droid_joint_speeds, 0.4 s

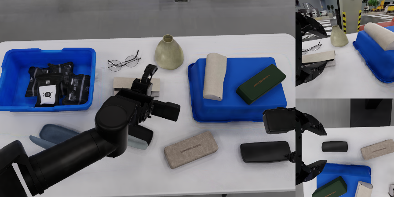R joints -46 -83 65 -125 4 39 63, 363 -371 143, 9 1 -100, 100 3 9, 83. L joints -46 17 -75 -76 -36 36 -23, 612 -18 65, 73 -28 -62, -58 22 -78, 83. Camera 136 7 852, 46 -1 -89, -3 -100 0

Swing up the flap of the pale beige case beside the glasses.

[0.00, 0.00, 0.00, 0.00, 0.00, 0.00, 0.00, 0.20, -0.15, -0.09, 0.04, 0.21, 0.06, -0.13, -0.04, 0.20]
